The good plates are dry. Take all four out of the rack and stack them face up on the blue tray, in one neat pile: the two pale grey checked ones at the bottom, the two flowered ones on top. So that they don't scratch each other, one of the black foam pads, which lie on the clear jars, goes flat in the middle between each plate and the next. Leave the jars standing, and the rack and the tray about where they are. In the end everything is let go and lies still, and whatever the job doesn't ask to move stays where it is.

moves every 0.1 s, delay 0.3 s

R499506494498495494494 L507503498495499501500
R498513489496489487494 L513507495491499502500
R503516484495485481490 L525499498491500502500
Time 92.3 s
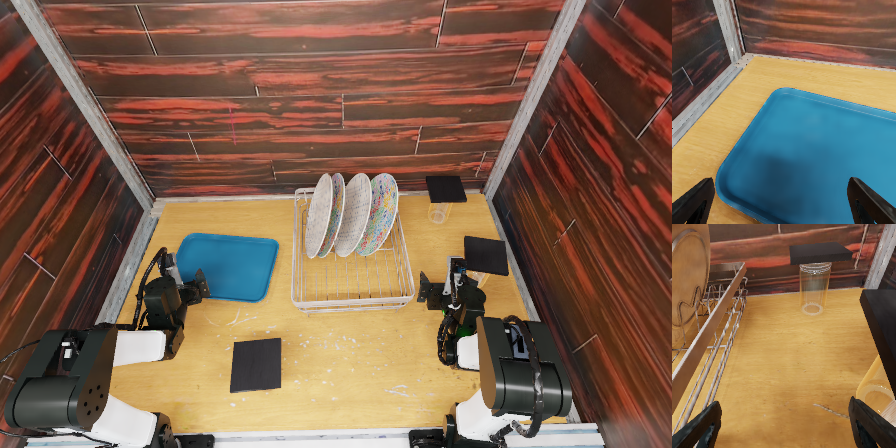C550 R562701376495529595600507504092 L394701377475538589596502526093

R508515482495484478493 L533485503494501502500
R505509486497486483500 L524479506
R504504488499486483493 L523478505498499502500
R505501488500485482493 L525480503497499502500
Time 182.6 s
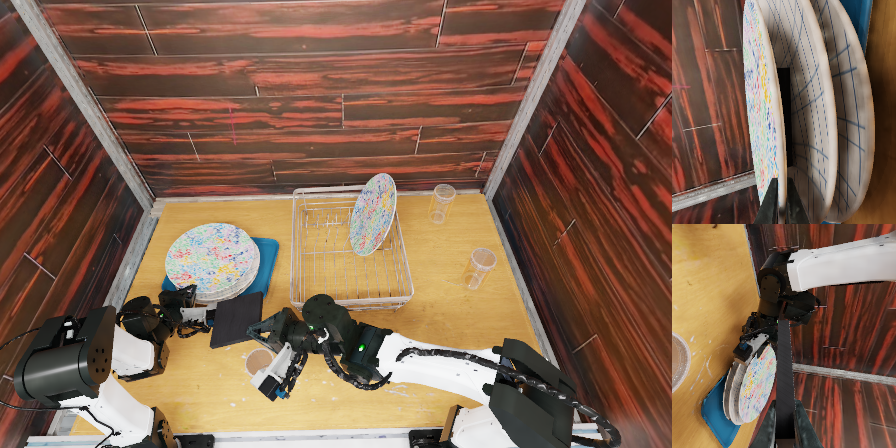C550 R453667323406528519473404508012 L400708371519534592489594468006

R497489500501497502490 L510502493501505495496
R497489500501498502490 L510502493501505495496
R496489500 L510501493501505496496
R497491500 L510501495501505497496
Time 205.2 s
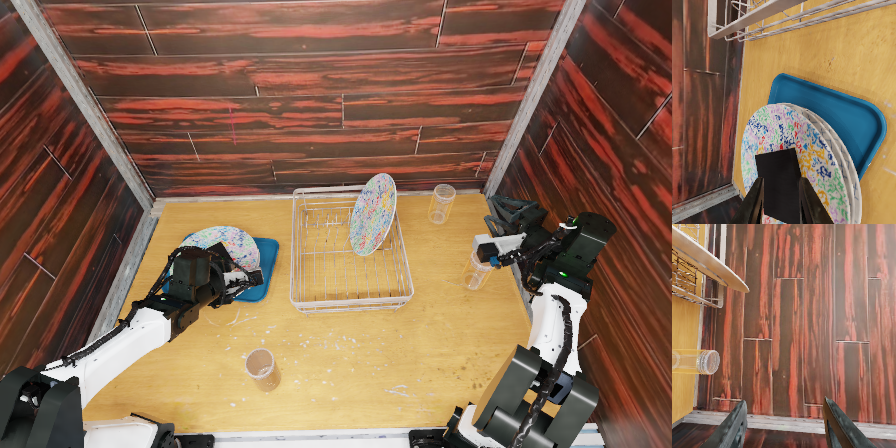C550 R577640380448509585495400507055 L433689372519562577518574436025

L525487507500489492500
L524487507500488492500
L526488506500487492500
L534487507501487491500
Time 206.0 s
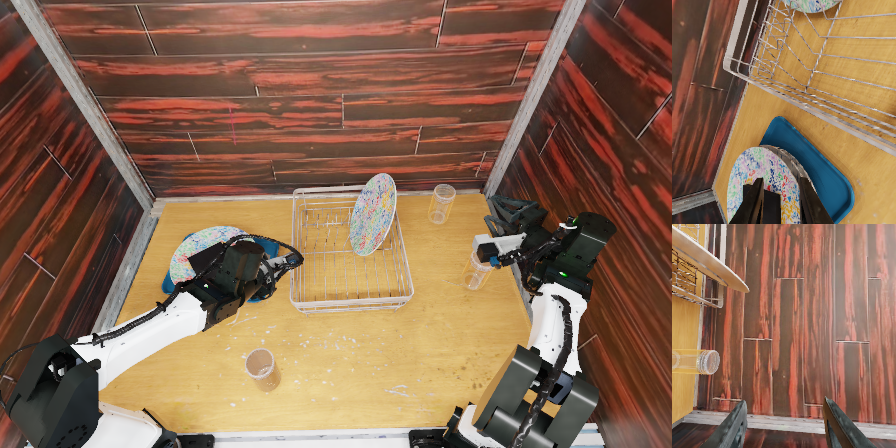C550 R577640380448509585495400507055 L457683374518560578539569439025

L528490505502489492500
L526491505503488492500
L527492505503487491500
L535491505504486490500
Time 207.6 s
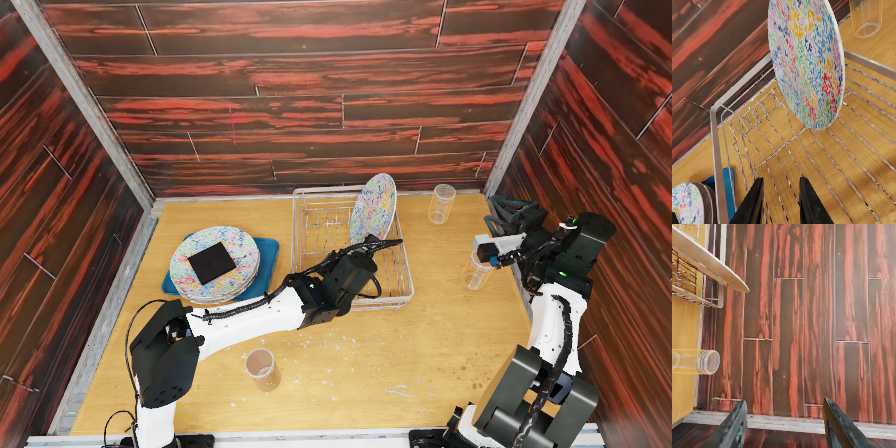C550 R577640380448509585495400507055 L505677374512545589578550464025

L529500500506493493500
L523505505505494495500
L516506514504494497500
L515506519504494497500
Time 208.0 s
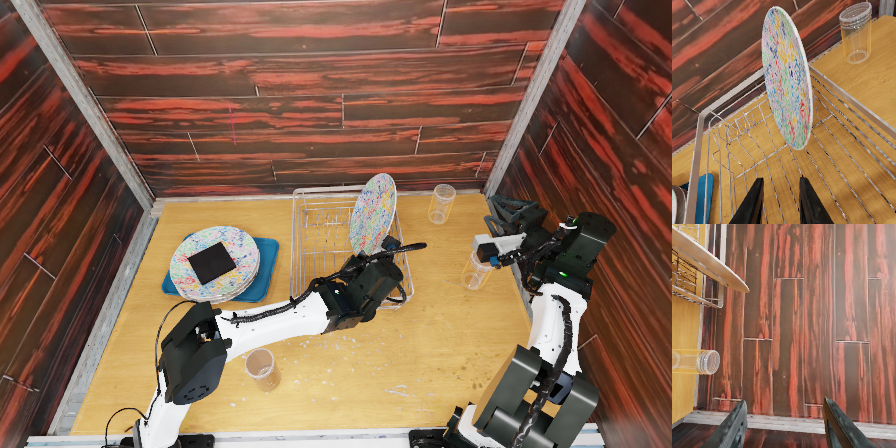C550 R577640380448509585495400507055 L516676373512539591584544470025

L512507517504495497500
L507506514503495499500
L502503515503495499500
L498501517503495499500
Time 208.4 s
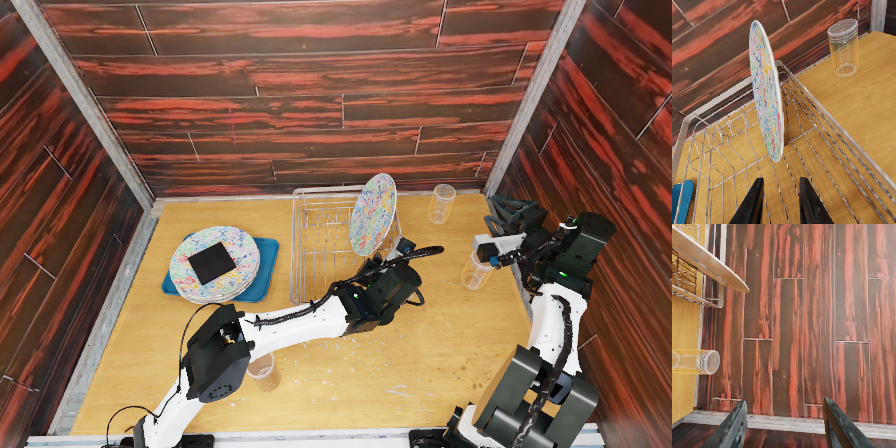C550 R577640380448509585495400507055 L525679374513536592587541472025

L495502517503495500500
L493504519503495501500
L494504520503495501500
L494504520502495501500
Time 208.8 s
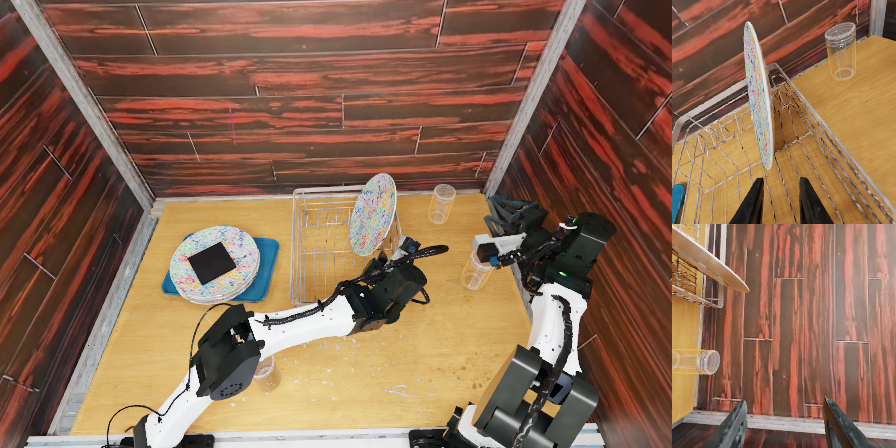C550 R577640380448509585495400507055 L527680376513535593588540473025

L495502517502496501500
L495501514502497501500
L495502511502497502500
L496502509502497502500
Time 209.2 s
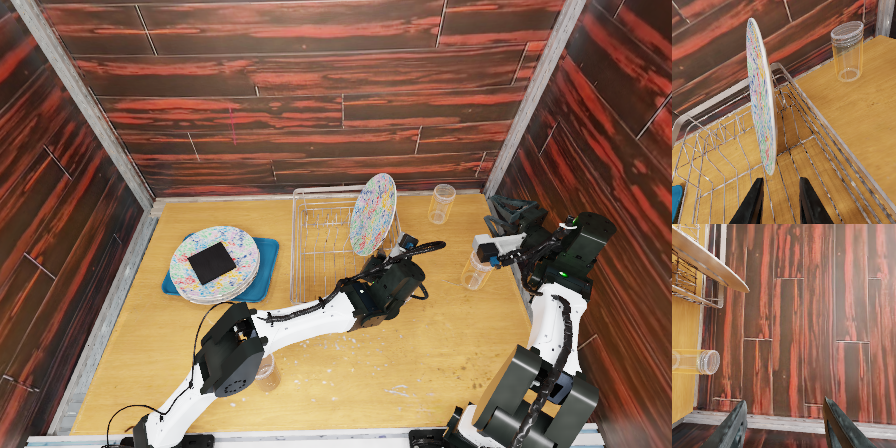C550 R577640380448509585495400507055 L527681379511535593589539475025

L496502509502497502500
L496502509502497502500
L496502508502497502500
L496501507501498502500
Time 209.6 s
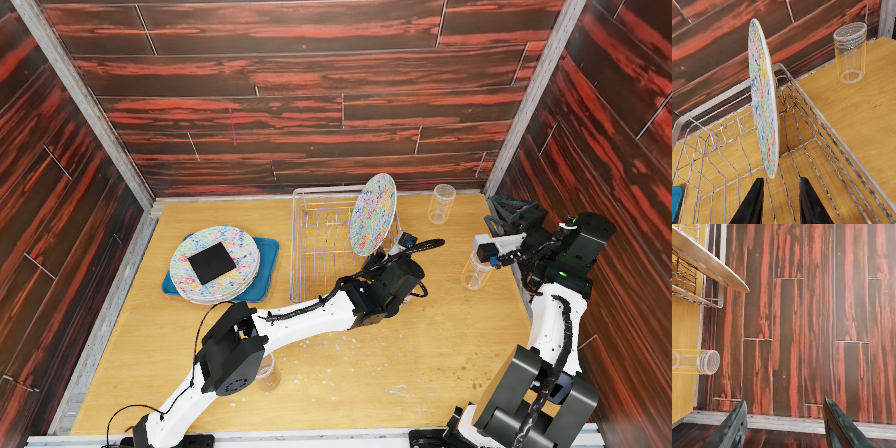C550 R577640380448509585495400507055 L527681380511535593589539475025

L497499504
L499498501
L500498499
L501499499
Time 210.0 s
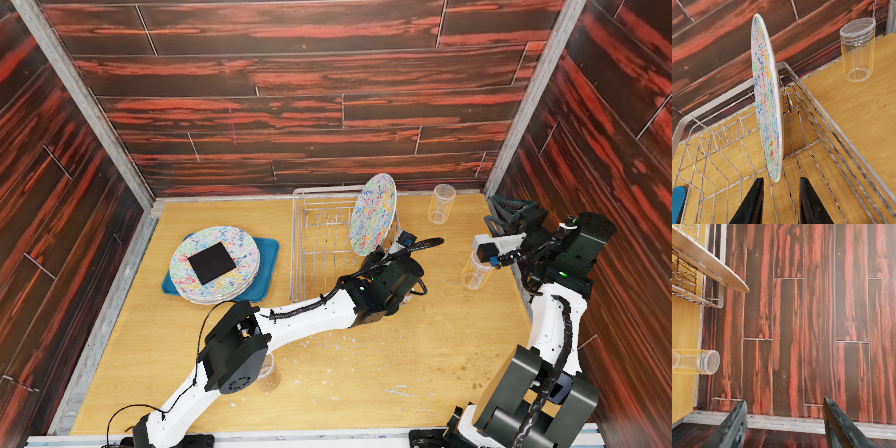C550 R577640380448509585495400507055 L526682382508534594589541478025

hold
hold
hold
hold
hold
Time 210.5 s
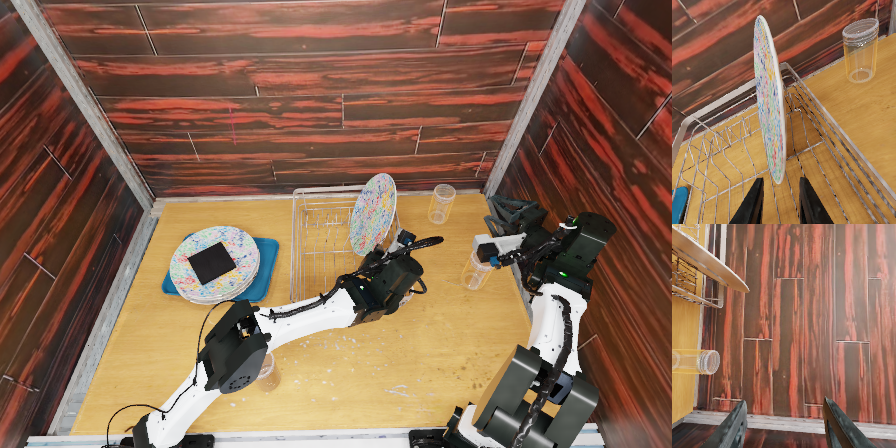C550 R577640380448509585495400507055 L525681382508534594589541478025

L501502501502501500500
L500505503503502500500
L500510510503502501500
L497516516
L498515521
L499516521
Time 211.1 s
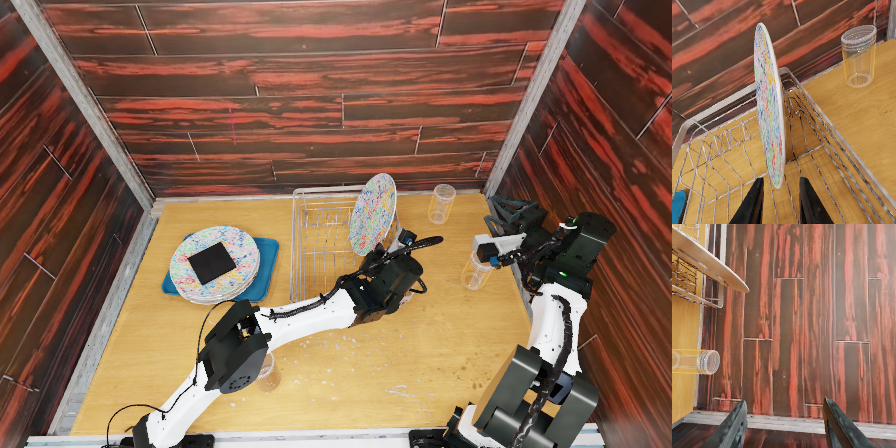C550 R577640380448509585495400507055 L526681383509532594589541478025

L503514518
L505507513
L506503510500503499500
L505503510
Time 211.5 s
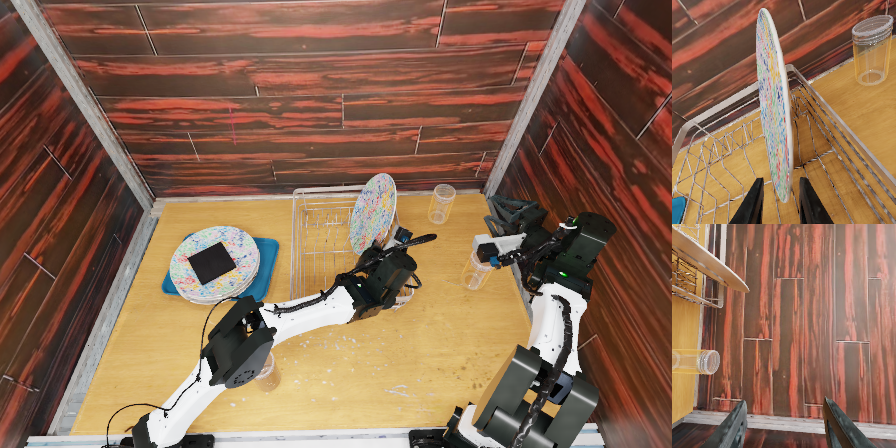C550 R577640380448509585495400507055 L524685389506530595588543480025

L504504511
L503507511499501499500
L503507510
L502507506
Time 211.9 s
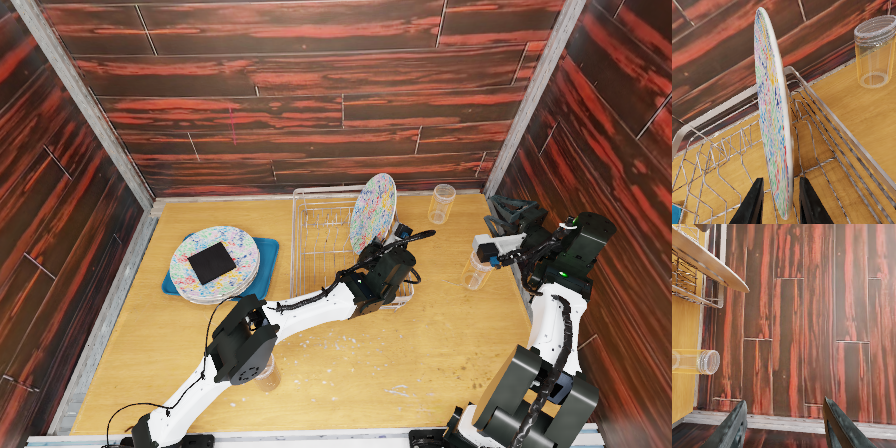C550 R577640380448509585495400507055 L525685392507530595588543480025

L501508503
L501508501498502501500
L501508501498502501500
L501508501498502501500
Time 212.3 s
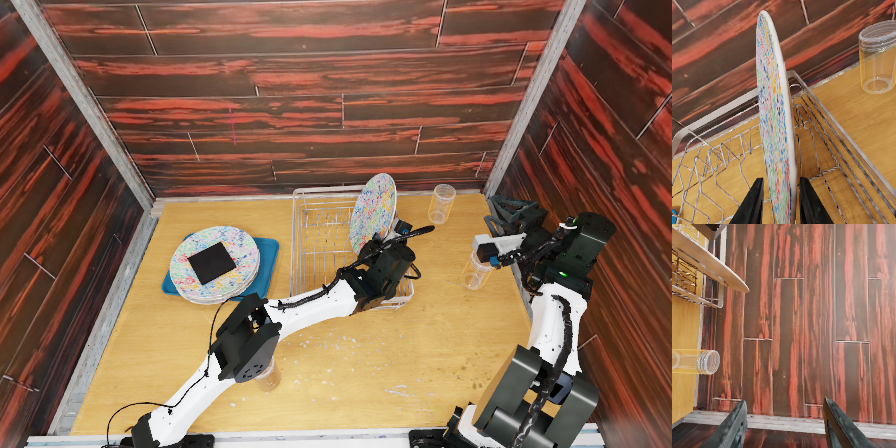C550 R577640380448509585495400507055 L525685394507529596589542481025

L501508501498502501500
L501508501
L500507501
L500506501
L500505500
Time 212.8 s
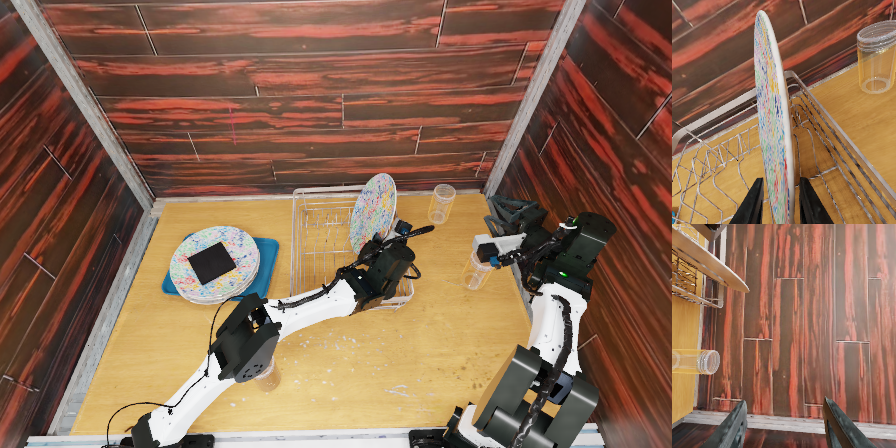C550 R577640380448509585495400507055 L526685394508529595589541480025

L500503499
hold
hold
hold
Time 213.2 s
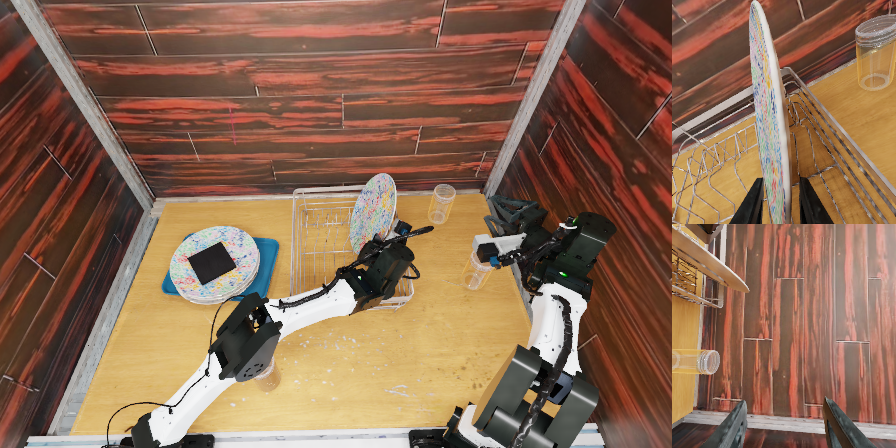C550 R577640380448509585495400507055 L526687395508530595588542479025

L500499499500500500475
L500499499500500500475
L499499500500500500492
L497498500
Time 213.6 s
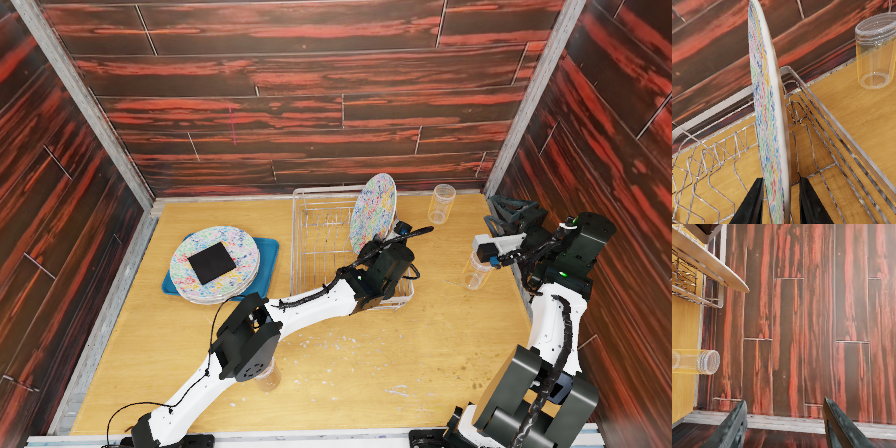C550 R577640380448509585495400507055 L526687395508531595588542479017

L497498500
L497498500
L496480502504498494496
L494462503508497486496
L491448504510497481496
L488432504512496477496
L489429504510495478496
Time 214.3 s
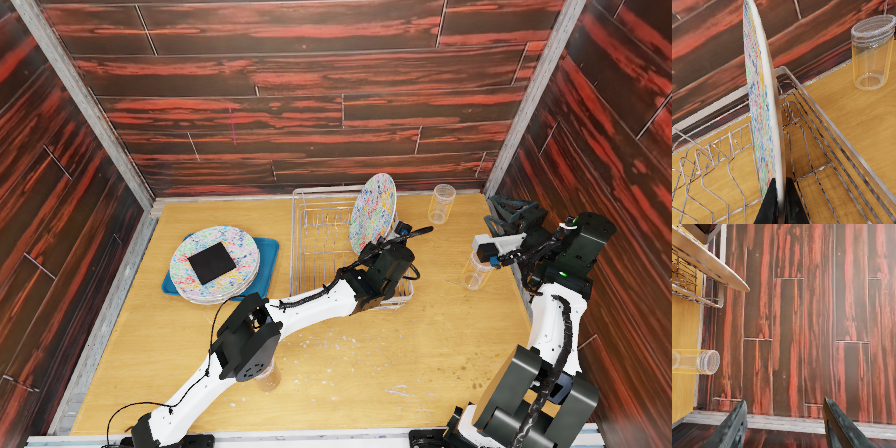C550 R577640380448509585495400507055 L526687394510531595589540478005

L490426504509495479496
L491427504509495481496
L491428504509495481496
L492428503509495482496
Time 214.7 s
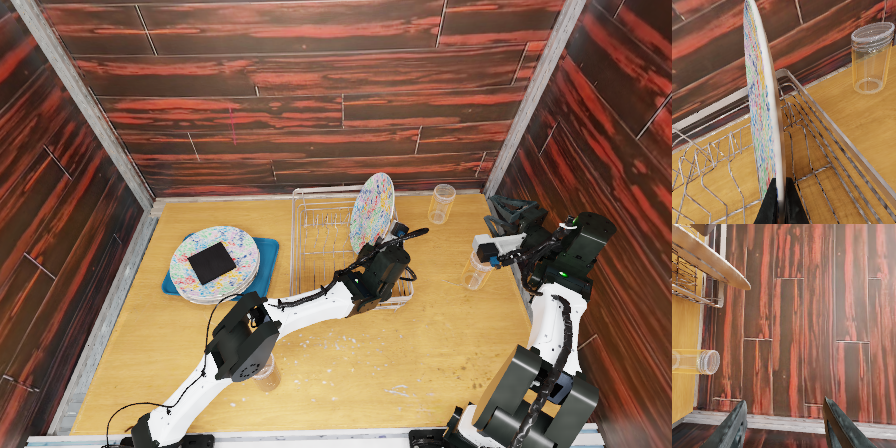C550 R577640380448509585495400507055 L525687394511529595590537478005

L492428504509495482496
L492428504509495482496
L492428504510495482496
L500405504516497479496
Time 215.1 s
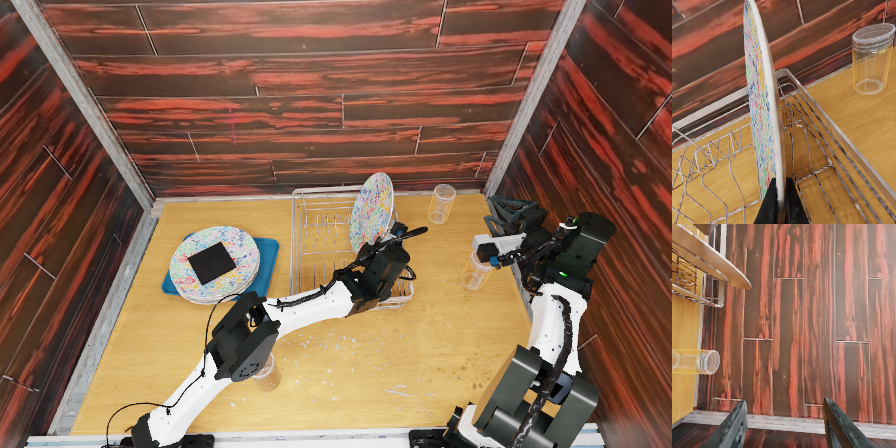C550 R577640380448509585495400507055 L525687394511529595590536478005

L501409504516498481496
L500419503515498483496
L504414502518499484496
L509414498523502489496
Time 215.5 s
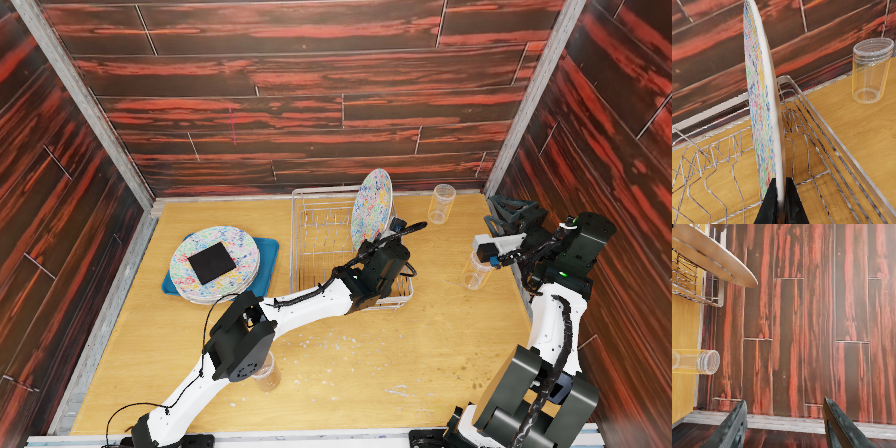C550 R577640380448509585495400507055 L526681395512527595593531479005

L508425498521502491496
L511426494524504493496
L516434489526507497496
L521433486529511499496
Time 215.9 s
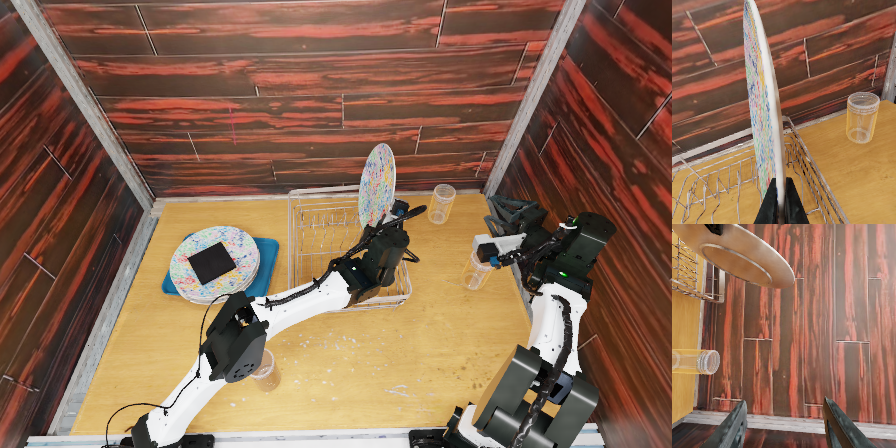C550 R577640380448509585495400507055 L527664396515514598595525482005

L506443488527511505496
L492456490524510511496
L481474489519509516496
L470477493517508517496
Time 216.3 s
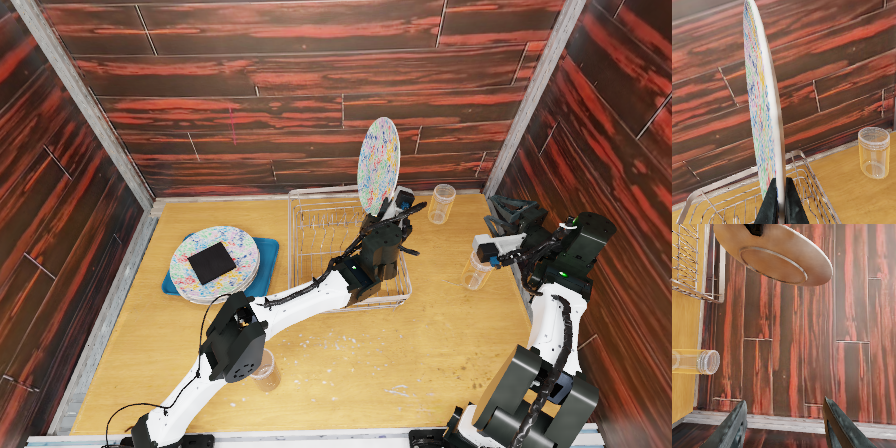C550 R577640380448509585495400507055 L527651397514496599594531488005

L469472494516507513496
L469470491516507510496
L472470487516508509496
L473475483515510510496
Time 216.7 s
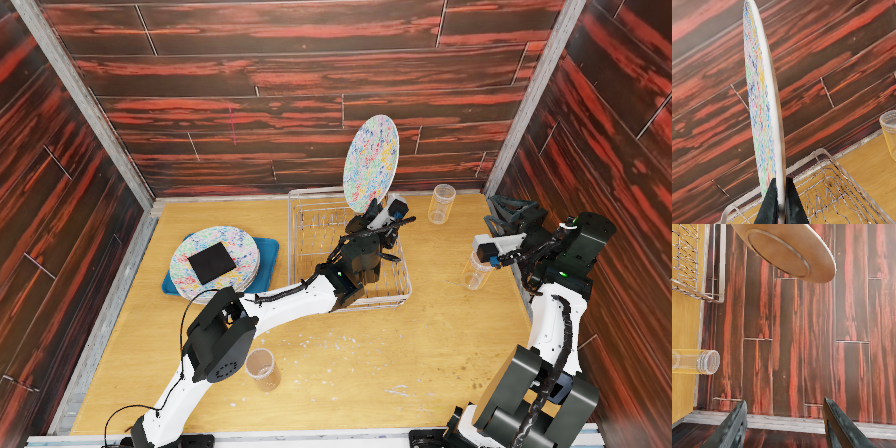C550 R577640380448509585495400507055 L518653396517492598585552490005

L487475484514511505496
L487480486513510506496
L485484486512510507496
L477490484510510511496
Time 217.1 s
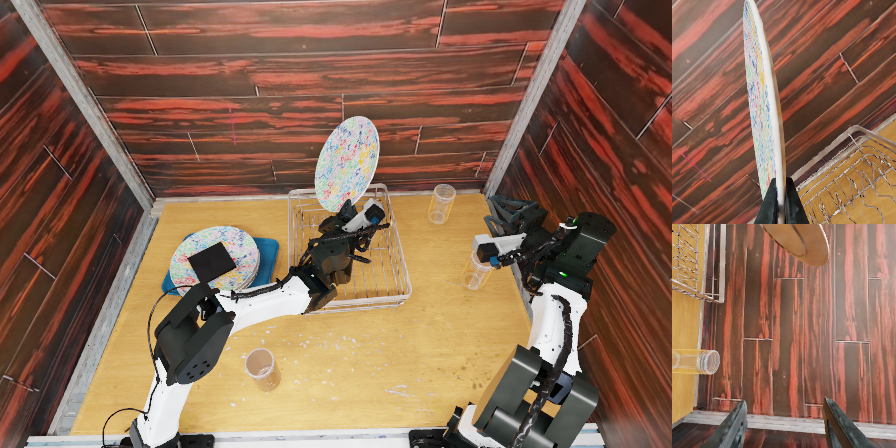C550 R577640380448509585495400507055 L503654397515492598575566494005

L484485486510510507496
L482481487510509506496
L481479485510509507496
L476482483508510510496
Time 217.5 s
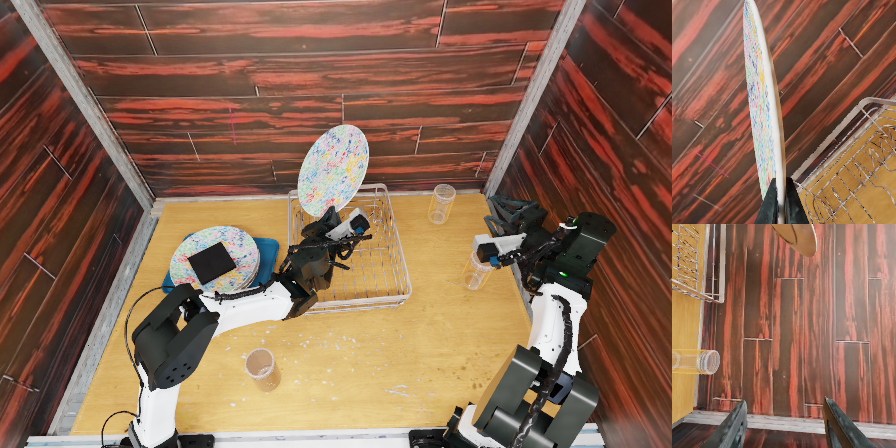C550 R577640380448509585495400507055 L493658395516494599564576494005

L486480486509510506496
L485480487508510506496
L483484486507510507496
L478488483505511509496
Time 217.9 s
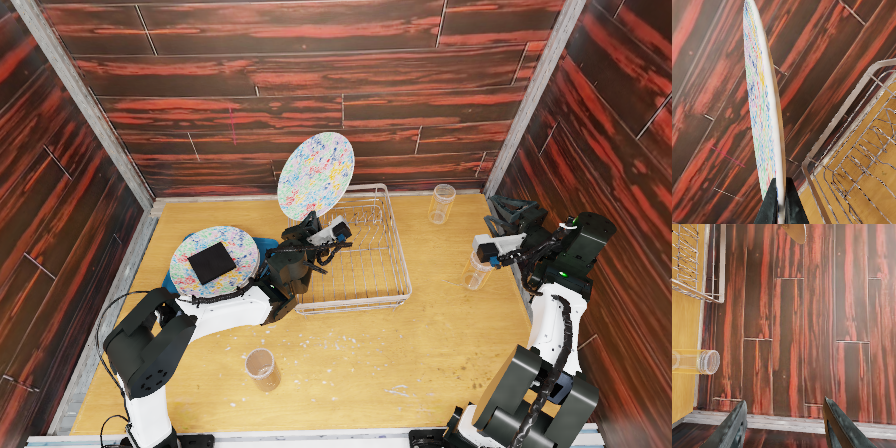C550 R577640380448509585495400507055 L482660393516498599554584494005

L474488484505511510496
L472487484506511509496
L476489484507512509496
L478493483507514509496
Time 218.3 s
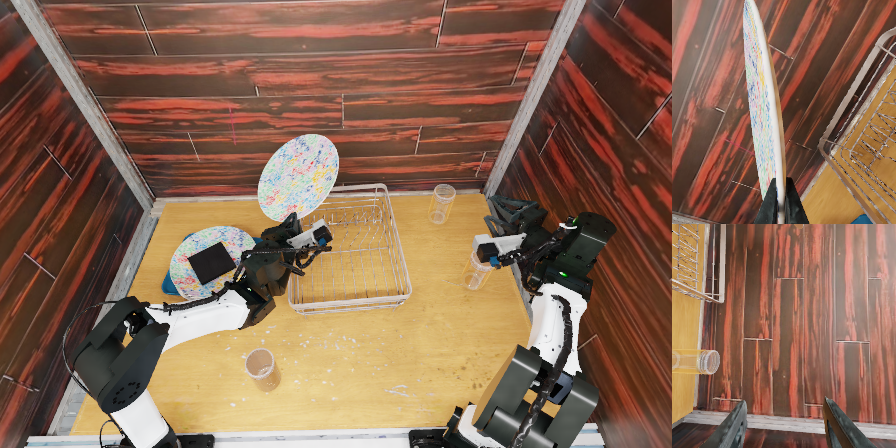C550 R577640380448509585495400507055 L470659391516500599544589493005

L481497483508515510496
L482499482508516510496
L483500482508516510496
L484498482509516510496
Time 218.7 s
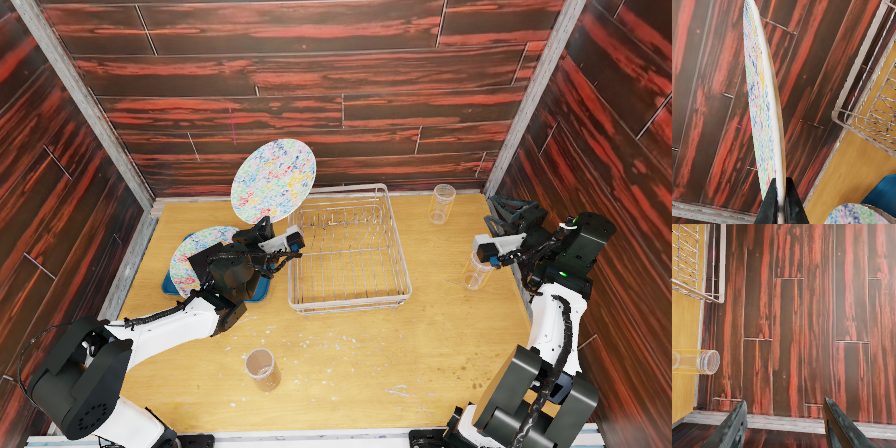C550 R577640380448509585495400507055 L454660388516503599534594492005

L484497481510517511496
L484498481509517511496
L484499481509517512496
L485499481509517512496
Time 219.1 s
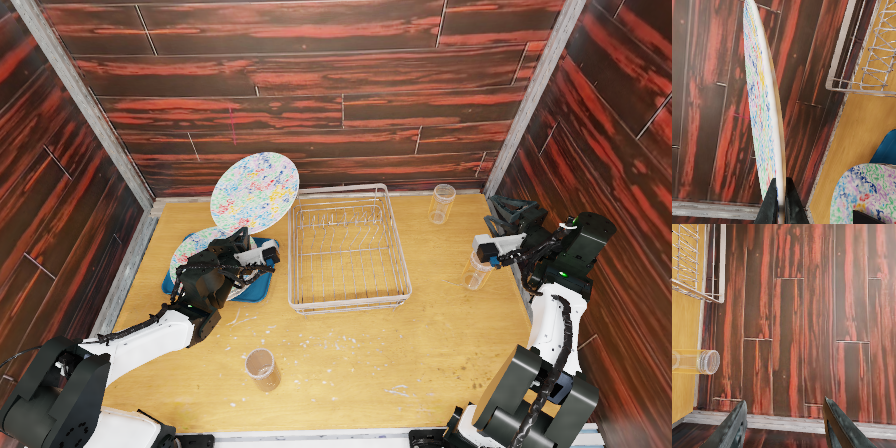C550 R577640380448509585495400507055 L440665385518507598521597489005

L497496484509517509496
L497496484509516510496
L494496484509516511496
L486497482509516512496
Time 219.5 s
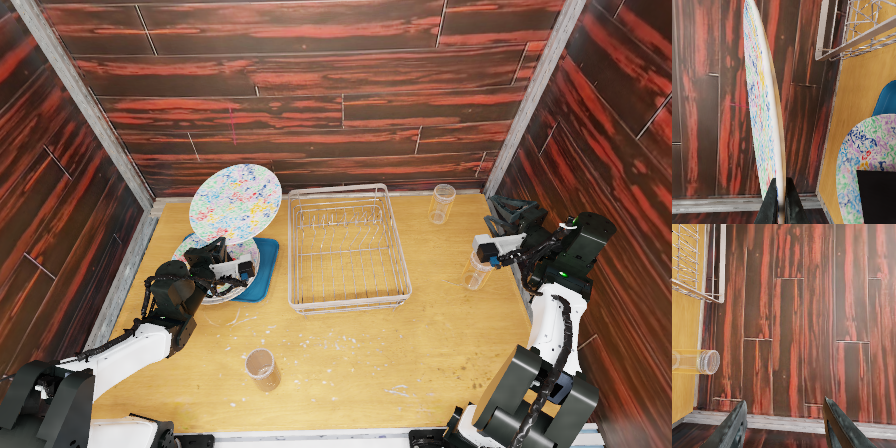C550 R577640380448509585495400507055 L427670381520511597509599487005

L492494486509514509496
L492492487510512509496
L492491488512511509496
L486491486513510510496
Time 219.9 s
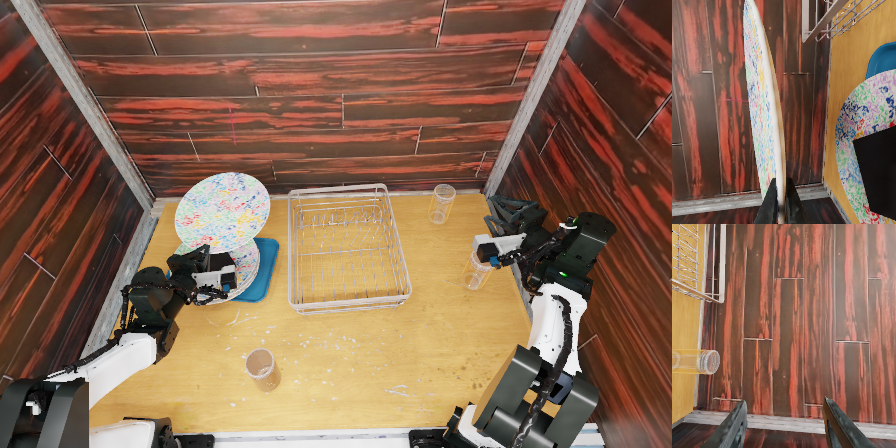C550 R577640380448509585495400507055 L416673378521514597498599486005

L488489489513509508496
L496497492512510506496
L507507495510512504496
L510520496507513503496
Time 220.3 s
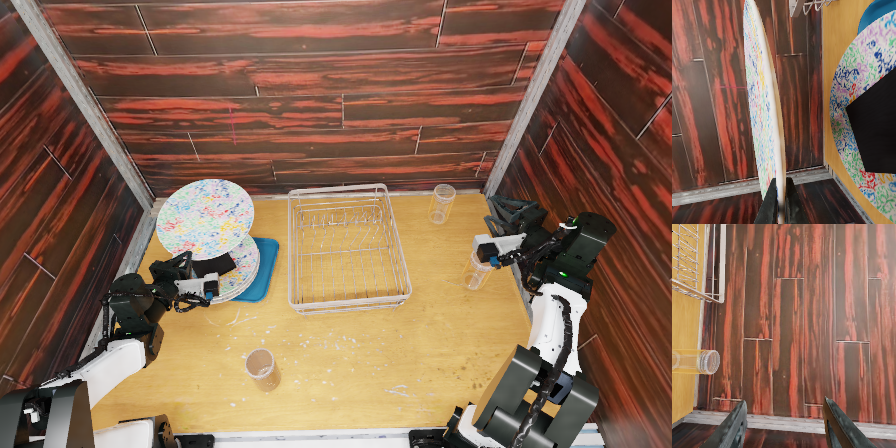C550 R577640380448509585495400507055 L405676375518516597491599486005

L512520496505512502496
L513522494503511500496
L516519494503511499496
L518518495502511499496
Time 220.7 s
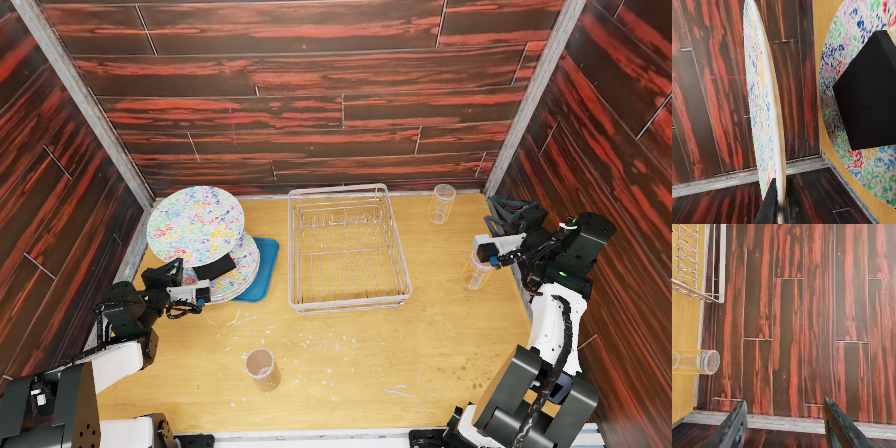C550 R577640380448509585495400507055 L399683374516517597488598484005

L518512495503511499496
L518510493502510498496
L518507493502510498496
L517507493502510498496
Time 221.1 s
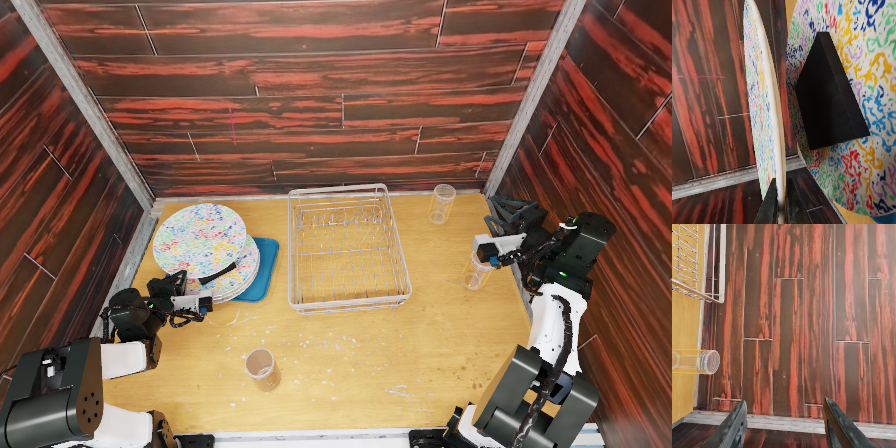C550 R577640380448509585495400507055 L399694373516525595490597476005

L517508493501509497496
L517510492500509497496
L517510492500509497496
L516510493500509497496
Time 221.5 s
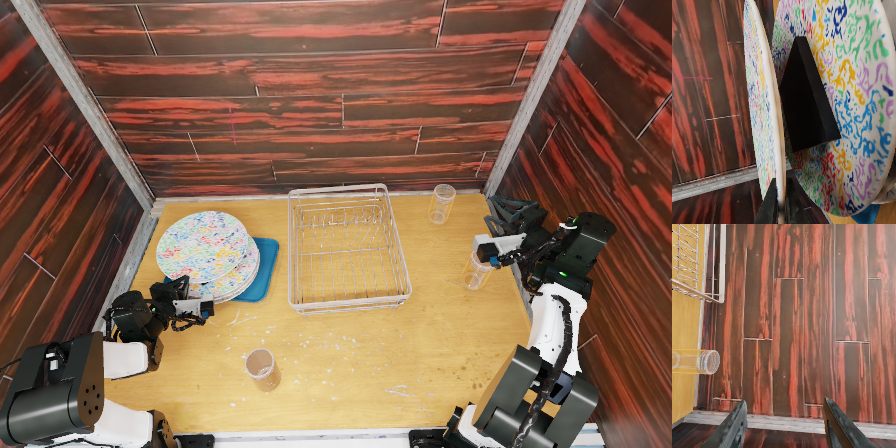C550 R577640380448509585495400507055 L399698372516529594491596472005

L516511493499508497496
L516511492499508497496
L516510492499508497496
L516508493500509497496
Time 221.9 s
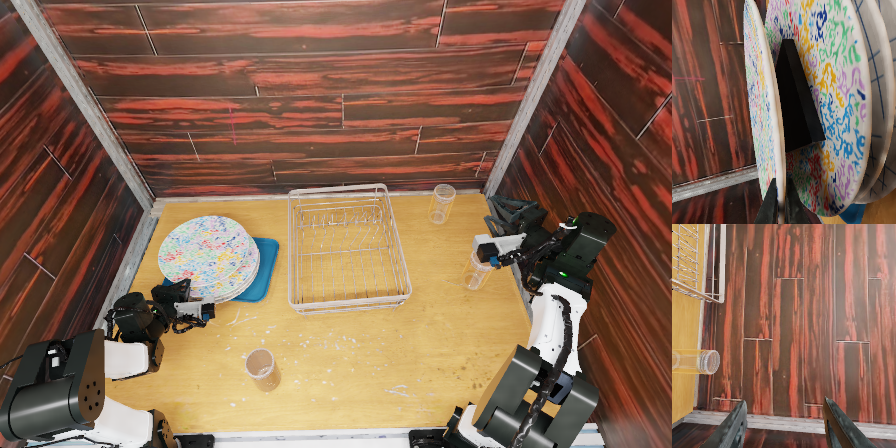C550 R577640380448509585495400507055 L399701371516532593491595469005

L517506494501509497496
L517504494502509497496
L517503495502509497496
L517503495502509497496
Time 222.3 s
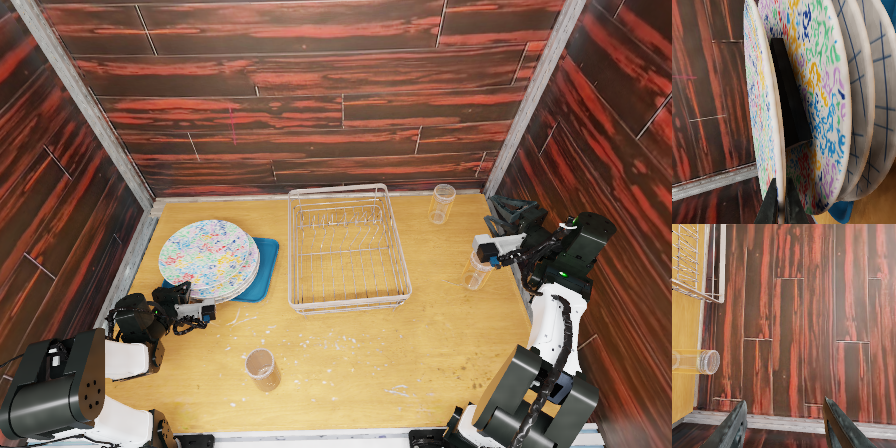C550 R577640380448509585495400507055 L399703370515534593492594467005

L517503495502509497496
L517502495502509497496
L516501495502509497496
L514500496501508497496
